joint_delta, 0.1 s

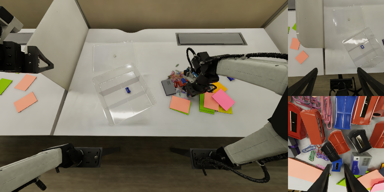R joints 11 107 67 -52 0 -9, 312 -251 14, -2 -1 -100, 34 -94 0, 34. L joints 12 77 97 -84 7 12, 275 348 296, 46 -2 -89, -3 -100 1, 94. Camera 57 5 554, 41 1 -91, 1 -100 -1

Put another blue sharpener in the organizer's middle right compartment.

R500501504497497500501
